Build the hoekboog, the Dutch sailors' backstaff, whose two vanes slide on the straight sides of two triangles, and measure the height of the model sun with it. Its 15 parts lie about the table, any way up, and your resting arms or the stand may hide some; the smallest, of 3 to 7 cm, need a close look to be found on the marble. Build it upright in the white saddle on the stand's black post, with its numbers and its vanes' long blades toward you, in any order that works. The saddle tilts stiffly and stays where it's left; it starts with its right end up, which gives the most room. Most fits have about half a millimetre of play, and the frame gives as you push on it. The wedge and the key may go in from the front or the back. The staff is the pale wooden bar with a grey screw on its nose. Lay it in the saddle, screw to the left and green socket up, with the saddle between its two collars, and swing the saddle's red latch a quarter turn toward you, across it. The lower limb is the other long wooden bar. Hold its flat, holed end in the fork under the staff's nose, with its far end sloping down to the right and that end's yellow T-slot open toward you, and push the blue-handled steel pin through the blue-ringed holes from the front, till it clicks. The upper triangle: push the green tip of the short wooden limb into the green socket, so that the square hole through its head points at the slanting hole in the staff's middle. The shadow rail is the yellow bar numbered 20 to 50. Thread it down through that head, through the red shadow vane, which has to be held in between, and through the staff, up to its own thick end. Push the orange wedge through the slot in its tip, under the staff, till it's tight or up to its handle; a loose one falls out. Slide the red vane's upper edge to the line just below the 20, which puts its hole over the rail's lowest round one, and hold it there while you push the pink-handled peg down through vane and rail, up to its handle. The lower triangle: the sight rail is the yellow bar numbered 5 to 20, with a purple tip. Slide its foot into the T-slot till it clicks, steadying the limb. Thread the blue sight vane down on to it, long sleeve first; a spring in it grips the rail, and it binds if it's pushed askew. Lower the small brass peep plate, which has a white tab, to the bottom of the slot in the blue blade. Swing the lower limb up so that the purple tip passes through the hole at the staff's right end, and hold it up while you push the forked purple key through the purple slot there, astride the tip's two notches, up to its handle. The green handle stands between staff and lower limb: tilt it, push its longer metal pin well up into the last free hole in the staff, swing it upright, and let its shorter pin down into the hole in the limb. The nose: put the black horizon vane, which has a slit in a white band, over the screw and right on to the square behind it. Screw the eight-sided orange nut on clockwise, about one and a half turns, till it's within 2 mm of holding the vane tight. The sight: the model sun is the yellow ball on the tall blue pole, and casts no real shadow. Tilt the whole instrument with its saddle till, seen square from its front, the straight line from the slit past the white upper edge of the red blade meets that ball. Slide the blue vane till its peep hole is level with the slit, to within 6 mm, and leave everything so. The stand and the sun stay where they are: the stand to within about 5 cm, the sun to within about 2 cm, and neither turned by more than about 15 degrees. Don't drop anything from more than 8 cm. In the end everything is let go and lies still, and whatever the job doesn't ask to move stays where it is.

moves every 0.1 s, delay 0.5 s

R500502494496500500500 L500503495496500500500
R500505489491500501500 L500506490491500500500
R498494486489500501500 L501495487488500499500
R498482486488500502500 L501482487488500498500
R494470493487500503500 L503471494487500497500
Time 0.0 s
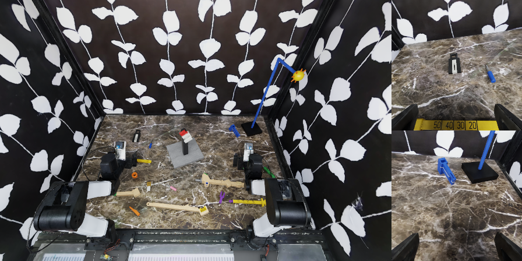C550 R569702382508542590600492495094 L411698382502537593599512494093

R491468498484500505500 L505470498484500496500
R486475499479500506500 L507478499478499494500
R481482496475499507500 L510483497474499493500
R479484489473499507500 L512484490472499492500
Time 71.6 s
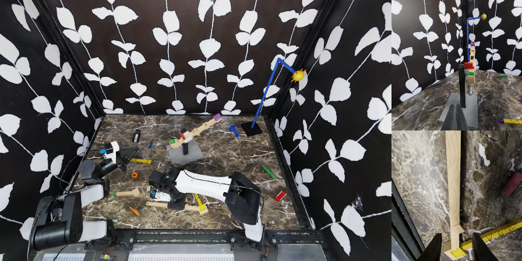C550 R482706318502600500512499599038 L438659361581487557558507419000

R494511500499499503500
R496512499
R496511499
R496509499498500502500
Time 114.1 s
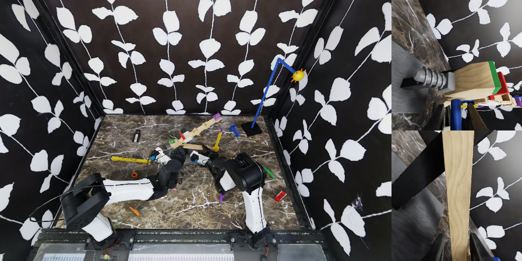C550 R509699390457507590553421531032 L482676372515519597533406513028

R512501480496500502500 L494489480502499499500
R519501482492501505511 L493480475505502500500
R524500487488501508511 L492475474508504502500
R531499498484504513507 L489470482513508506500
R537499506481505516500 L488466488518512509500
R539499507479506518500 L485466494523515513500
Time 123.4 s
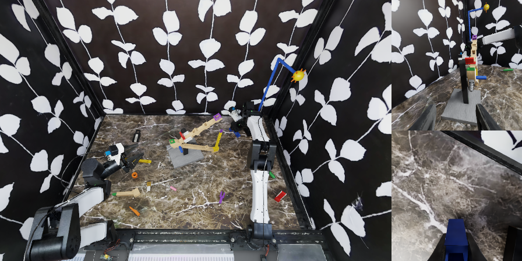C550 R561710436472585544586502550022 L441662361579494561561514422050

R485477450485509514490 L530515501512485534500
R485480450484509513490 L531507502514485532500
R487480452485509512490 L533506501514486533500
R487480453485508511490 L534509500514486534500
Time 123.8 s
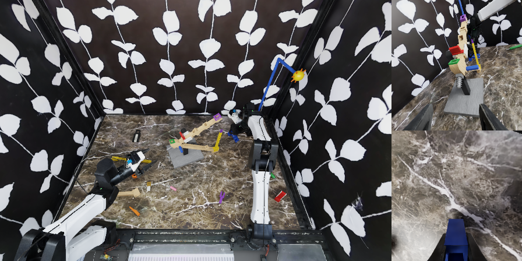C550 R557710426465588532588519544022 L455668356575510566558539428057

R487479453486508511490 L538511497514486535500
R488479454486508510490 L541512494515487536500
R488480455487508509490 L544512492515488537500
R488480456488508509490 L545512491515489536500
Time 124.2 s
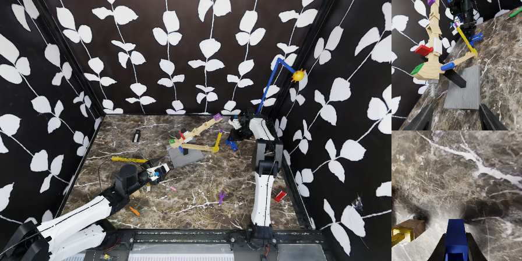C550 R553710410456588519588537530022 L471675351565526571544563436057

R486480460491505507490 L543510491514491534500
R483479465494503505490 L541511490513492532500
R478478471498499502490 L537511491512493529500
R474478474501496500490 L535511490511494527500
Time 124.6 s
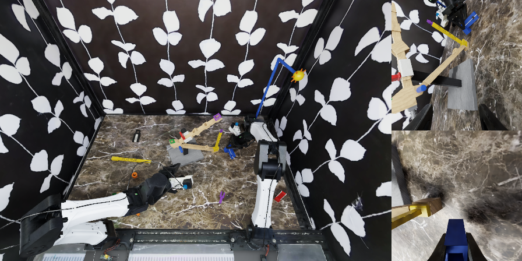C550 R549710396449586509586549516022 L487682346550539577519582446057

R470478476504494499490 L530511491509495524500
R471479476505493498490 L527510491508495522500
R474480476505493498490 L523509492507496520500
R477482477505494497490 L522509493507496518500
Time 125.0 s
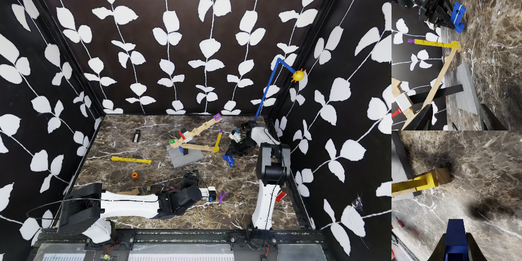C550 R546709383445584502584555505022 L505687341532543584491590458057

R479485475505494497490 L519510493506496516500
R480487474505494496490 L518510493506496514500
R483487474505494496490 L516509493505497511500
R485488476505494497490 L515508493504497509500
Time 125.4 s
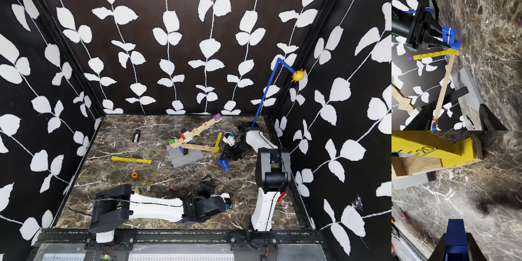C550 R537706375445584500583555511022 L517690338520541589472589465057

R490489481504495497490 L513506494503498506500
R493490485503496497490 L512505496502499503500
R497491492502498498490 L507505497
R500492495502499498490 L505505497
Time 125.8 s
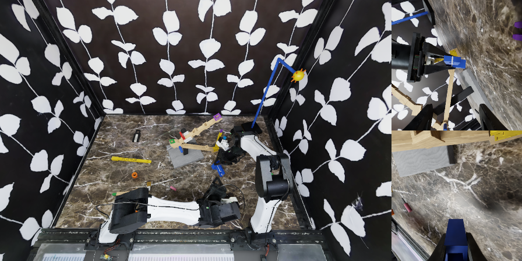C550 R528704366446584498583553518022 L524692336513539591459586469057

R502492497502499498490 L504505497
R502491497502499498490 L504505497
R502491497502499498490 L504505497
R502491498502500498490 L504505497
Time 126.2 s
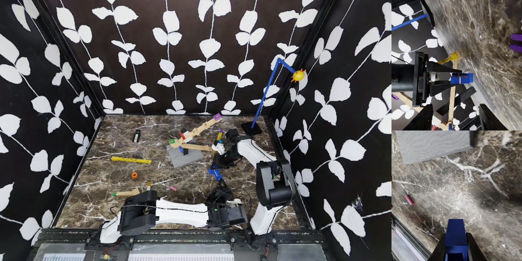C550 R524703360447585496582552524022 L528693335510538592455584471057

R501492498 L504505498
R501495498 L502503499
R500498497
R500500498
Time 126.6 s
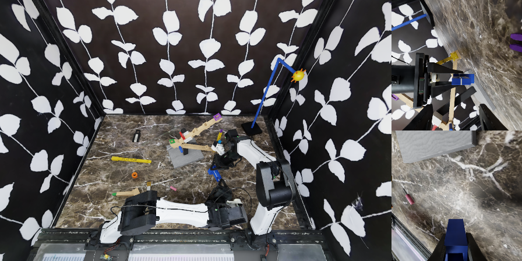C550 R524703360447585496582552524022 L528693335510537592455584471057

hold
hold
hold
hold
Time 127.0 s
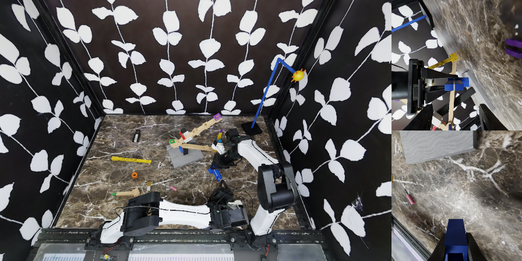C550 R524701360448586499583550525022 L529694334509537592454584471057

hold
L504499505501501498500
L509498510502502497500
L509502517503503497500
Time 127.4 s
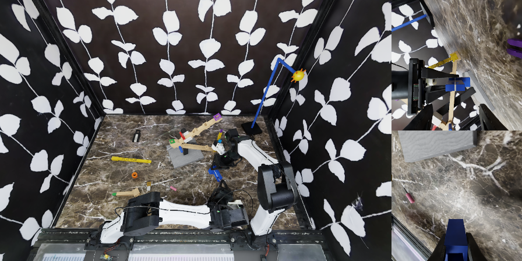C550 R524701359449586498583550525022 L529694334509536593455584471057

L505506521503503499500
L500510524
L499508523
L501508518
L500510513499502501500
L500513510498502502500
